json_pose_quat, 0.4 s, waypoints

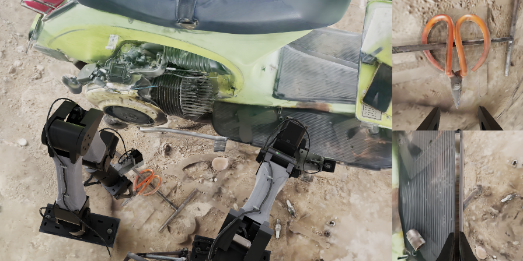R 295 -343 300, 39 -42 -82, -90 -1 -43, 7. L 149 140 78, -9 -37 -92, -52 -78 36, 48. Camera -155 -150 1559, 34 7 -94, 21 -98 0
{"right": {"position": [0.295, -0.343, 0.300], "rotation": [0.004, -0.642, 0.705, -0.302], "gripper": 0.007}, "left": {"position": [0.149, 0.140, 0.078], "rotation": [0.194, 0.942, -0.273, 0.007], "gripper": 0.048}}

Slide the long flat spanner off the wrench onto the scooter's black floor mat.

{"right": {"position": [0.330, -0.359, 0.316], "rotation": [0.010, -0.618, 0.702, -0.353], "gripper": 0.000}, "left": {"position": [0.149, 0.141, 0.078], "rotation": [0.189, 0.944, -0.271, 0.008], "gripper": 0.049}}
